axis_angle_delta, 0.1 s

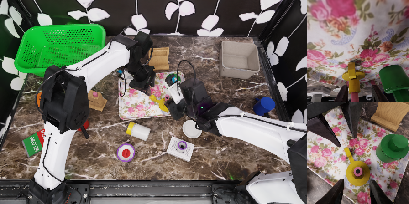R 326 -77 84, 57 41 -71, 59 -81 0, 40. L 390 4 64, -9 -37 -92, 91 -41 8, 36. Camera -3 -2 719, 45 -1 -89, 0 -100 1

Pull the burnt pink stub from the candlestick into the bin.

right gripper: 4.0
left position: -0.9 0.4 -0.7; rotation: 0.38 0.92 0.11 3.8; gripper: 3.6
